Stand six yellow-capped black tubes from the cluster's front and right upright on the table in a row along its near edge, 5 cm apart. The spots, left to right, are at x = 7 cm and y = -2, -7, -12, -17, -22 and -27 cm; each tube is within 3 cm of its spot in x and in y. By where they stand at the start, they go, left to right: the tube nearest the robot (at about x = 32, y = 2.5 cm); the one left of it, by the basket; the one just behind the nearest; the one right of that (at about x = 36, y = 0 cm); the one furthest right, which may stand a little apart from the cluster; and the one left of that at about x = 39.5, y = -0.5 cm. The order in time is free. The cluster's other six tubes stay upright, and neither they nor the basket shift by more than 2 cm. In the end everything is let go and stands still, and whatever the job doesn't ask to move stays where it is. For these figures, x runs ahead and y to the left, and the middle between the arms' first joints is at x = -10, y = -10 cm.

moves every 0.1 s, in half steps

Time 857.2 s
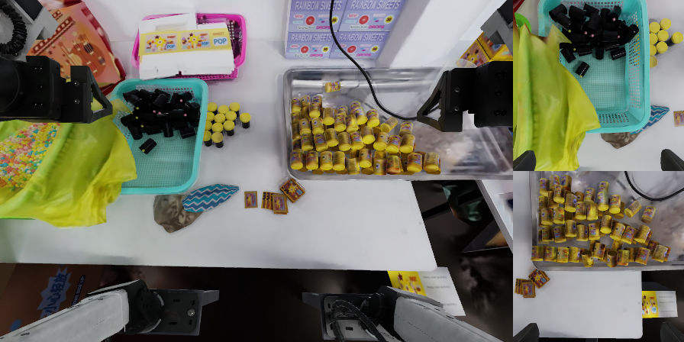C564 R570565303504589546600499494094 L434569311501589546600499500094

R481512513500496500460
R461526526502490500460
R428550548504478501472
R407562567506470501491
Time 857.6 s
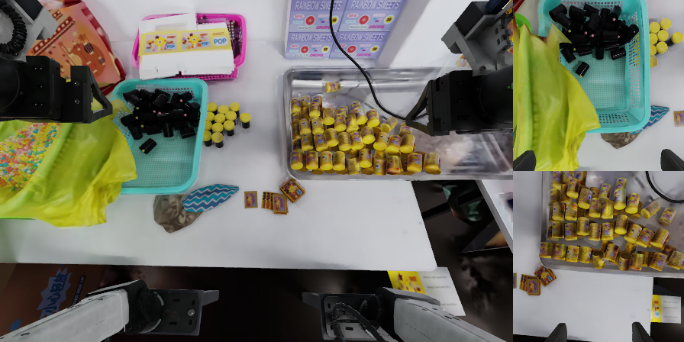C564 R561571306498590544600500504048 L434569311501589546600499500094

R396562581512464502495
R394562593516460503500
R393564597516454503500
R389564598518448503500
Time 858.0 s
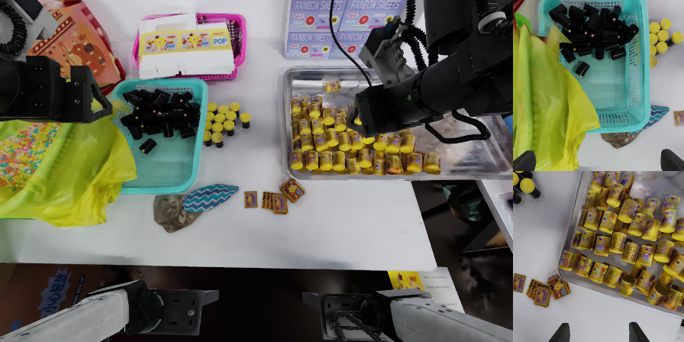C564 R545584317488589543596500526046 L434569311501589546600499500094

R381562597519440505500
R376562594519436507500
R372562593519436509500
R368564590519436509500
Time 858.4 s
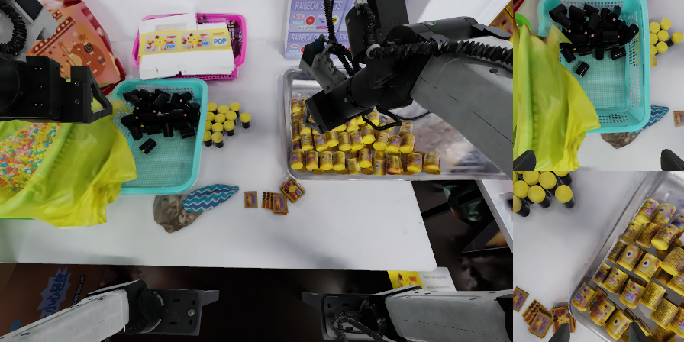C564 R528598330474588540585500553046 L434569311501589546600499500094

R369564588519438509500
R370556591520442512500
R376550592520454512500
R383550587520464512500
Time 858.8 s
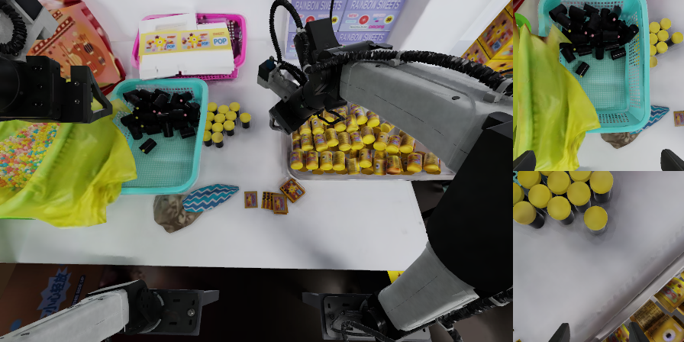C564 R512614341464587534569500572046 L434569311501589546600499500094

R404542570516476511500
R423534555514484511500
R444516543513490508500
R455504537511492508500
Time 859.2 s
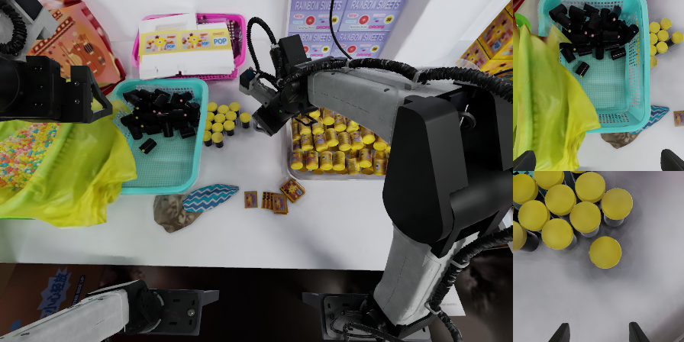C564 R503623347460585534564499577046 L434569311501589546600499500094

R465492528509494508500
R474488522507496507500
R479488515505496507500
R479488513505496507500
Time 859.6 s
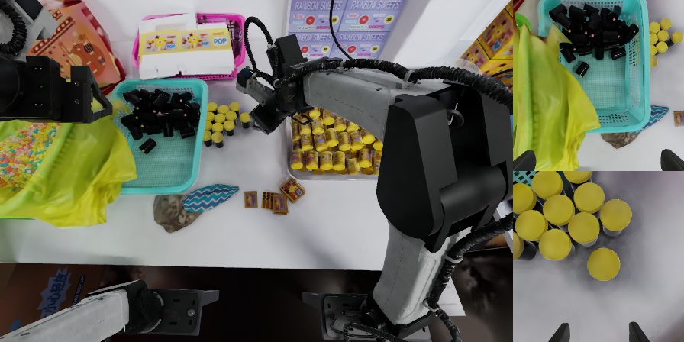C564 R502623349460584535564498577046 L434569311501589546600499500094

R480488511505496507500
R480488511503496507500
R482490509503496505500
R485494505
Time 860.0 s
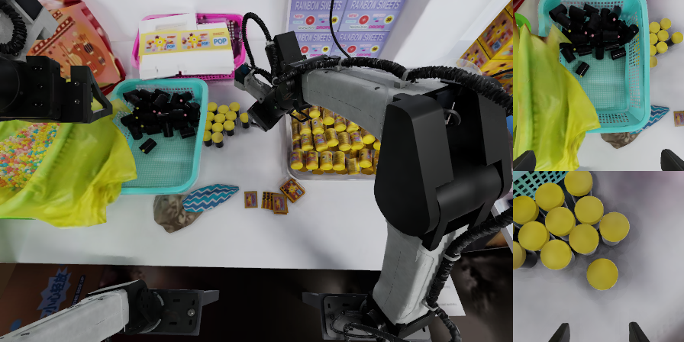C564 R500622350458583537563498578046 L434569311501589546600499500094

R492500499
hold
hold
hold
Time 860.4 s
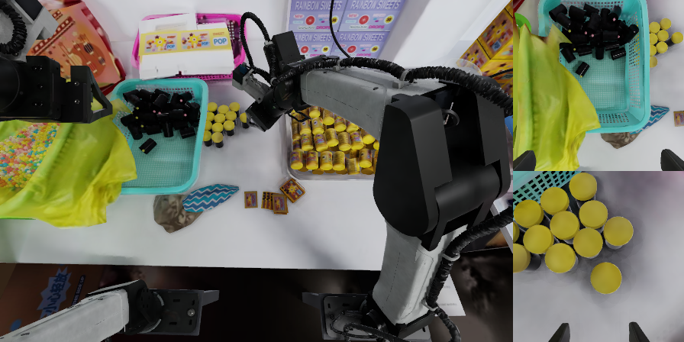C564 R499622350457583536562498578046 L434569311501589546600499500094

hold
R494514509
R487526518
R479536525
R477534526
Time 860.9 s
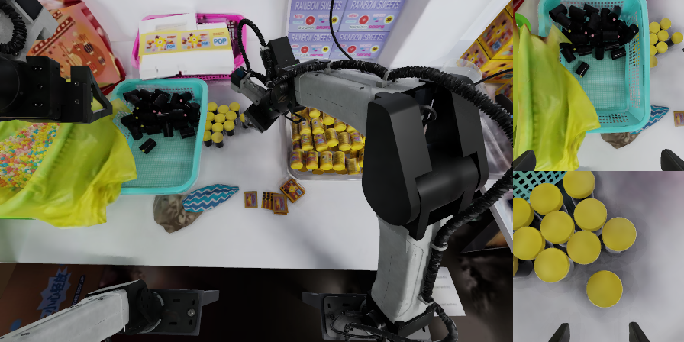C564 R497627352457583535561499579046 L434569311501589546600499500094

R477524524
R479514525
R484508522
R487506518
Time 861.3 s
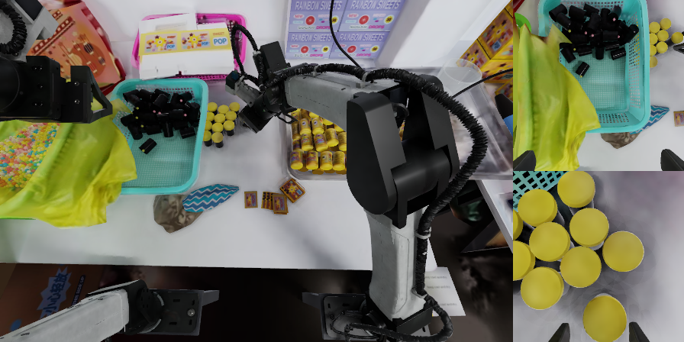C564 R493630355456583535561499580046 L434569311501589546600499500094

R491506515
R494506513
R496504511
R496504511
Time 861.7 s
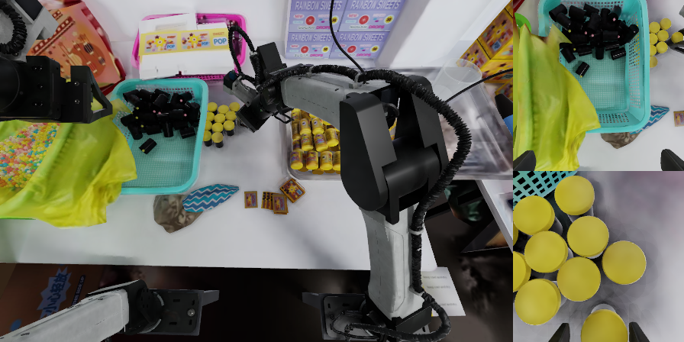C564 R492631357456583535561499580046 L434569311501589546600499500094

R498502510
R499502508
R501502506
R503502505
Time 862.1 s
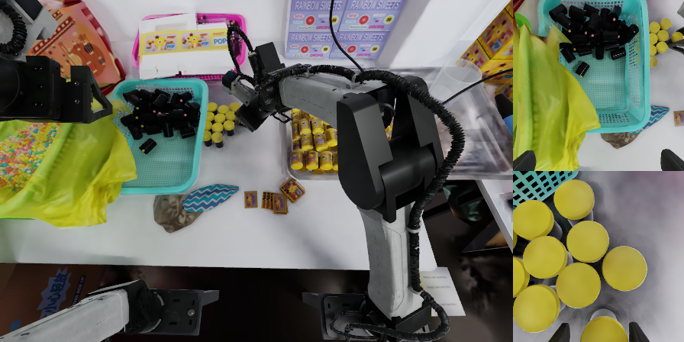C564 R491632357455582535561499580046 L434569311501589546600499500094

R503500505
R503500505
R503500505
R503500505
R504502503
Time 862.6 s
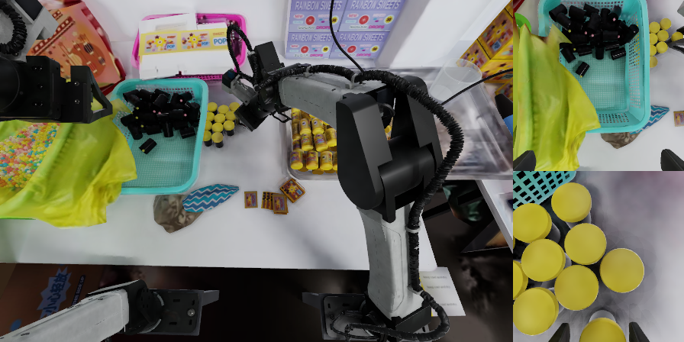C564 R491631358456582536562499579046 L434569311501589546600499500094

R504502501
hold
hold
hold
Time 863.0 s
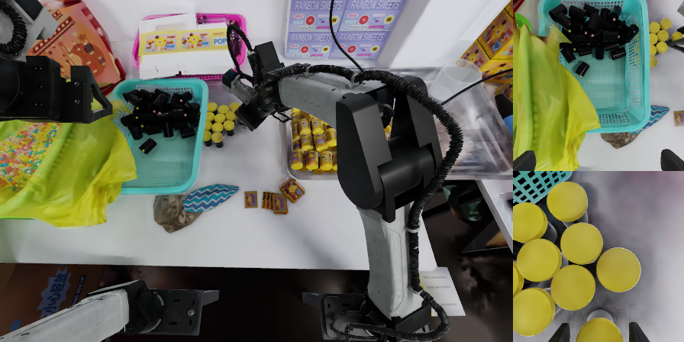C564 R491632358457583536562498578046 L434569311501589546600499500094

hold
R500502498498500500479
R500502498498500500479
R500500498498500500489
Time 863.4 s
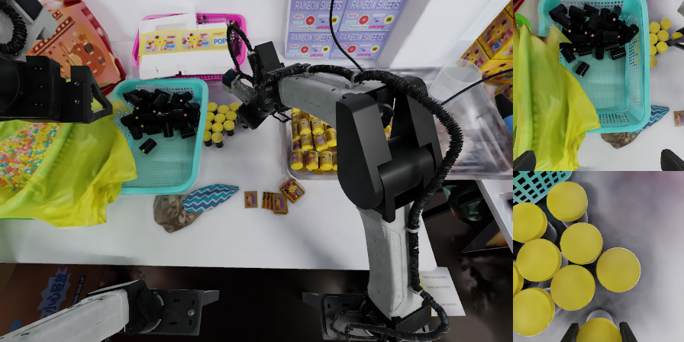C564 R491632358457583536562498578031 L434569311501589546600499500094

R500500498498500500494
R507490493498500500494
R517482487498500500494
R533454471498500500504
R553426454
R563410422
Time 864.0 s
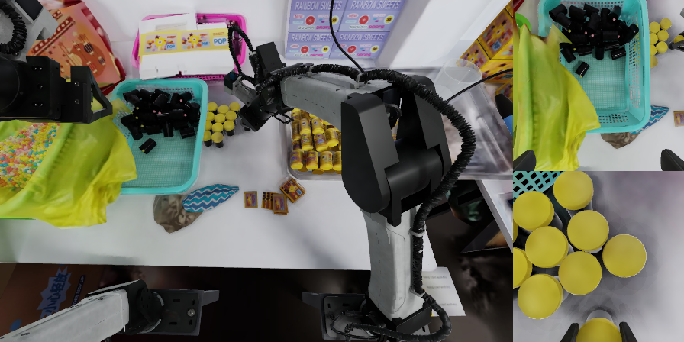C564 R492631356458584535562499578031 L434569311501589546600499500094

R567396406
R555410410506498503500
R541434418504496503500
R526464446
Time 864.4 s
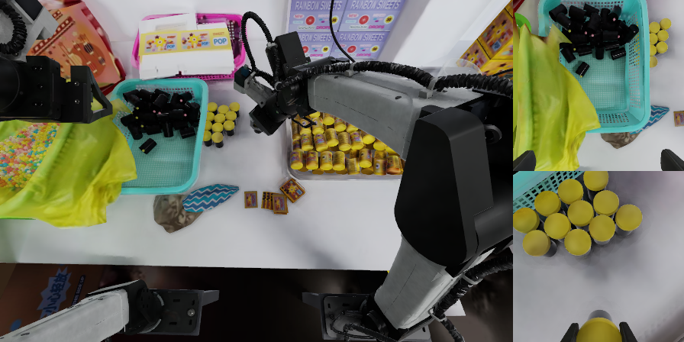C564 R501618343458583536563498577031 L434569311501589546600499500094

R518482465
R512486478
R512486480
R511486482
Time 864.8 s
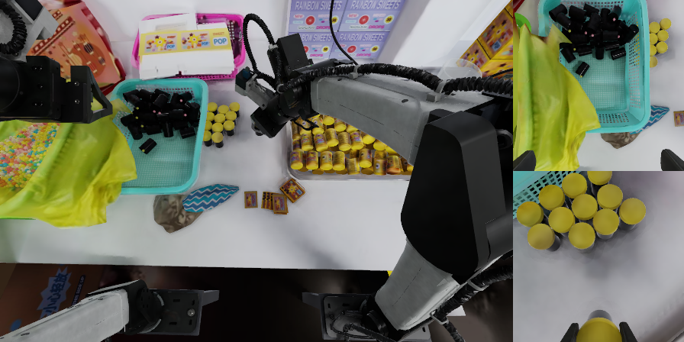C564 R501618341459584536563498577031 L434569311501589546600499500094

R511484482
R509482485
R503482492
R501488496
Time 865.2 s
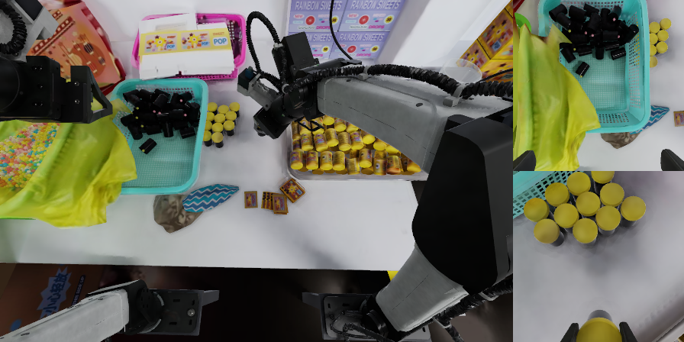C564 R503615340458583536562498578031 L434569311501589546600499500094

hold
R501504496
R500504498
hold
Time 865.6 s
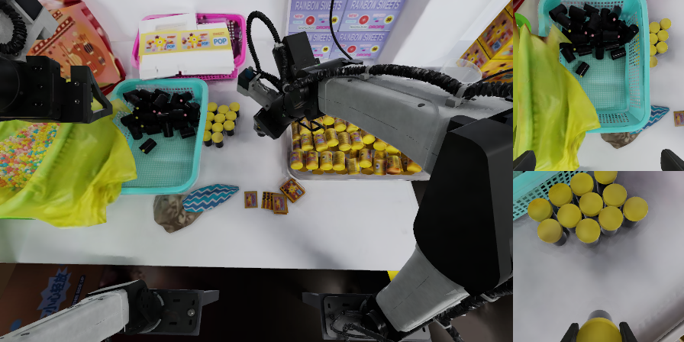C564 R503615339457583535562498579031 L434569311501589546600499500094

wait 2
R514502466
R527502430
R542496390
R543480382509500504500
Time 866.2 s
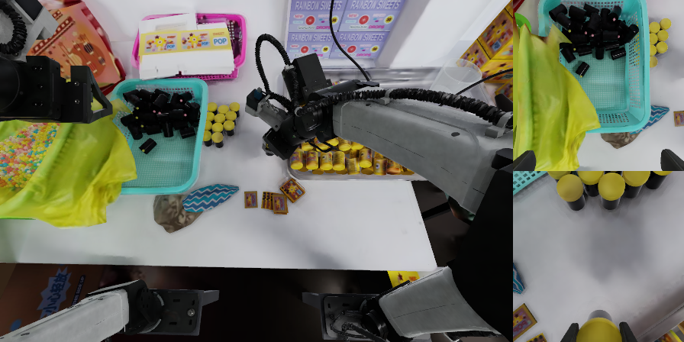C564 R509618323459586531562501579031 L434569311501589546600499500094

R546476380513500506500
R548482380511500506500
R552490381509500504500
R556496380508500503500
